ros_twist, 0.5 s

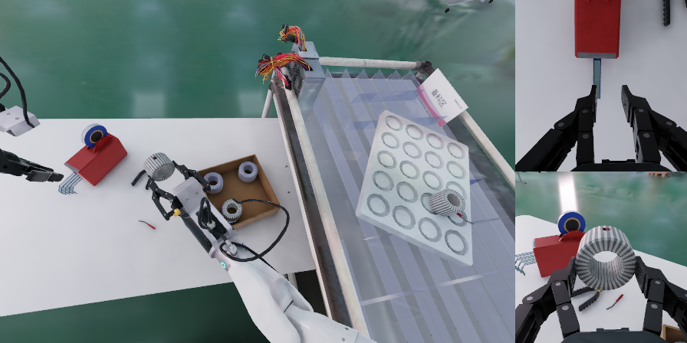R 425 127 194, 79 60 -16, 61 -80 1, 62. L 446 403 139, 24 -14 -96, -51 -86 0, 27. Camera 147 -4 717, 46 -18 -87, -9 -98 15

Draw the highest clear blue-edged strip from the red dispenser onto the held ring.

right_twist: {linear: {x: 0.000, y: -0.001, z: 0.000}, angular: {x: 0.01, y: 0.01, z: 0.00}}
right_gripper: {position: 0.045}
left_twist: {linear: {x: 0.016, y: 0.015, z: -0.038}, angular: {x: 0.01, y: 0.02, z: -0.04}}
left_gripper: {position: 0.026}
